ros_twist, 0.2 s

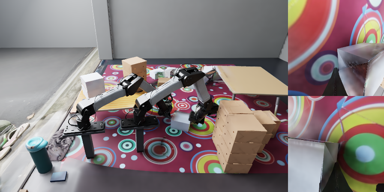R 162 -540 34, 49 13 -86, -36 -87 -33, 0. L 249 -406 30, -7 -51 -86, -51 -72 47, 0. Camera -765 -50 822, 86 -14 -50, -16 -99 0

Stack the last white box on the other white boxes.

right_twist: {linear: {x: 0.036, y: 0.040, z: 0.010}, angular: {x: 0.07, y: -0.06, z: 0.06}}
right_gripper: {position: 0.000}
left_twist: {linear: {x: -0.056, y: -0.049, z: 0.021}, angular: {x: -0.09, y: 0.04, z: -0.13}}
left_gripper: {position: 0.000}
